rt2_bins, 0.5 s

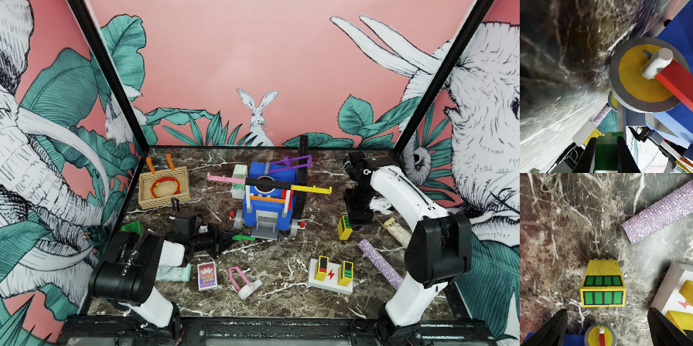R 314 -249 129, -3 -5 -100, -100 2 2, 73. L 281 138 53, 36 -83 -43, 66 -9 74, 18. Camera -122 55 888, 63 0 -77, 0 -100 1

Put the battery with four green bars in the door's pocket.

0 127 127 110 128 128 128 58 128 128 128 128 128 128 242
